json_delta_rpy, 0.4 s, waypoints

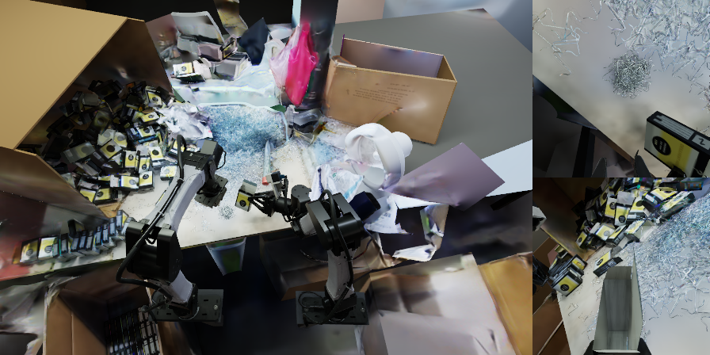R 348 38 93, 31 94 -13, 71 -31 -63, 22. L 309 149 146, 6 -10 -99, 91 -41 9, 16. Camera -92 -6 978, 51 0 -86, 2 -100 1

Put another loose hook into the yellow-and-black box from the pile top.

{"right": {"position": {"x": 0.0, "y": 0.0, "z": -0.1}, "grip": 0.20}, "left": {"position": {"x": -43.0, "y": 44.2, "z": -84.2}, "rotation": {"roll": 5.8, "pitch": 4.3, "yaw": 34.2}, "grip": 0.18}}
